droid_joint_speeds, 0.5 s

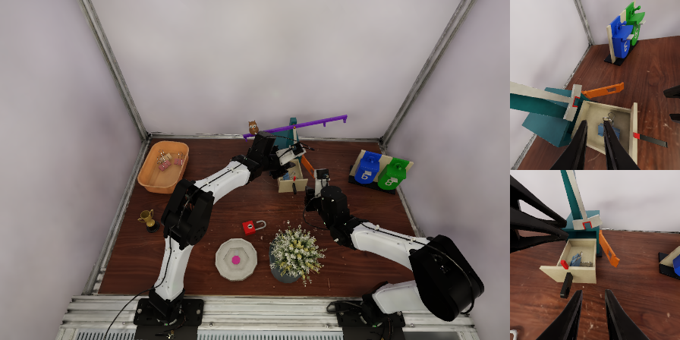R joints 30 80 34 21 18 10, 372 -152 134, 89 14 -43, 14 -99 -3, 29. L joints -33 121 97 -7 21 35, 463 -79 170, 46 -73 -50, -88 -33 -33, 22. Camera -147 63 894, 62 -1 -79, 0 -100 2

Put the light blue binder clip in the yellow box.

[-0.01, 0.00, -0.01, 0.01, -0.03, -0.01, 0.68, -0.01, 0.16, 0.31, -0.31, 0.09, 0.19, 0.70]
